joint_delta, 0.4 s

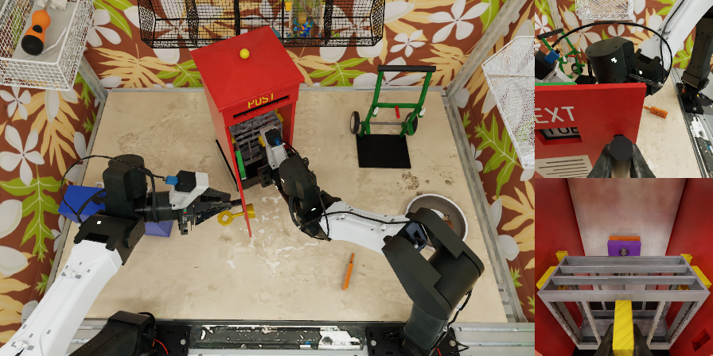R joints 43 108 59 37 16 3, 427 31 167, 87 44 -22, 45 -89 1, 12. L joints -9 64 44 -12 67 30, 246 104 256, 17 -96 -21, -99 -17 0, 16. Camera -5 10 855, 45 2 -89, 1 -100 -2

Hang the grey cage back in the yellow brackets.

R503530540482523512488 L500500500500500500485
